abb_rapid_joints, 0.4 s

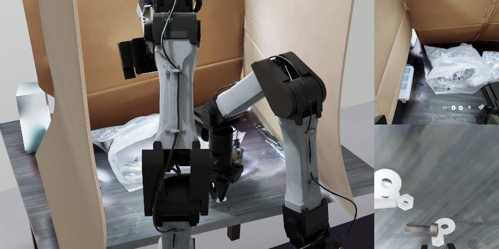R joints 11 103 60 -46 0 64, 295 -93 21, 1 0 -100, -80 -59 -1, 18. L joints -23 65 99 -68 -18 -12, 269 90 424, 84 -2 -54, -3 -100 0, 92. Camera -669 438 844, 79 -37 -49, -42 -91 0
T_ROB_R: MoveAbsJ [10.8,103.3,59.5,-46.1,0.0,64.4], vmax, fine, tool0;
T_ROB_R: g_MoveTo 17.8;
T_ROB_L: MoveAbsJ [-23.4,64.9,98.5,-68.2,-18.4,-12.2], vmax, fine, tool0;
T_ROB_L: g_MoveTo 92.2;

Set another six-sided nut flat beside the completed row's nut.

T_ROB_R: MoveAbsJ [10.7,105.4,60.4,-46.3,0.1,65.1], vmax, fine, tool0;
